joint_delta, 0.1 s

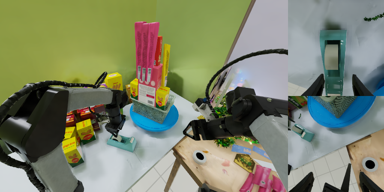R joints -19 53 59 -75 -30 -25, 195 -206 222, 45 37 -81, 27 -92 -27, 76. L joints -18 98 70 -61 0 -93, 287 133 87, 1 -1 -100, 96 -27 1, 48. Camera -74 -10 569, 83 1 -56, 2 -100 2

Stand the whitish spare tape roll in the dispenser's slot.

R500500500500500500501 L501472585384500501501
